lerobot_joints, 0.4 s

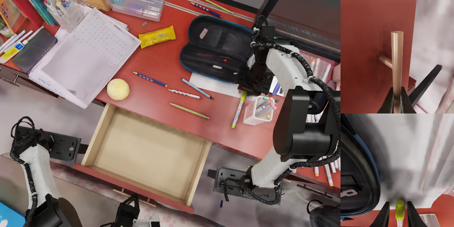R joints 9 112 72 -61 -4 19, 295 -271 178, -19 4 -98, -18 -98 0, 25. L joints -130 145 86 -58 -37 -40, -124 21 68, 70 -10 -71, -70 11 -71, 9. Camera 28 -74 1027, 17 3 -99, 20 -98 0
{"right_j1.pos": 9.1, "right_j2.pos": 111.9, "right_j3.pos": 72.1, "right_j4.pos": -60.9, "right_j5.pos": -3.8, "right_j6.pos": 18.9, "right_grip.pos": 26, "left_j1.pos": -129.6, "left_j2.pos": 145.1, "left_j3.pos": 85.8, "left_j4.pos": -58.4, "left_j5.pos": -37.2, "left_j6.pos": -40.1, "left_grip.pos": 10}

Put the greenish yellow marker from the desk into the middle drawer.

{"right_j1.pos": 9.3, "right_j2.pos": 111.6, "right_j3.pos": 71.7, "right_j4.pos": -61.2, "right_j5.pos": -3.5, "right_j6.pos": 19.2, "right_grip.pos": 0, "left_j1.pos": -129.6, "left_j2.pos": 145.1, "left_j3.pos": 85.8, "left_j4.pos": -58.4, "left_j5.pos": -37.2, "left_j6.pos": -40.1, "left_grip.pos": 0}
